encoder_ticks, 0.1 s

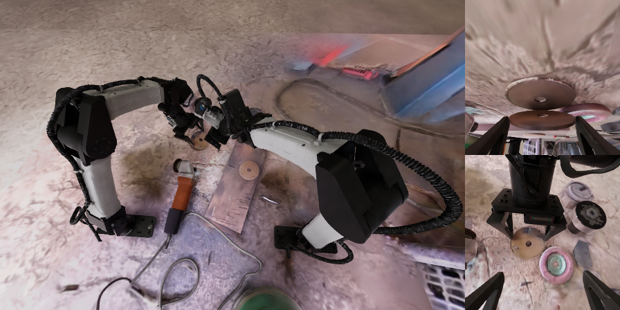R joints 39 104 69 -9 -15 -26, 353 30 129, 38 63 -67, 91 -38 16, 93. L joints -18 127 97 -62 24 -84, 368 115 39, -17 -37 -91, 91 -41 -1, 78. Camera 22 -81 626, 41 5 -91, 7 -100 -3
2493,3230,2829,1948,1882,1752,93,1838,3498,3150,1341,2318,1091,78

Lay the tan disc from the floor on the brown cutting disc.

2462,3177,2830,1858,1873,1755,94,1839,3521,3132,1368,2282,1102,91
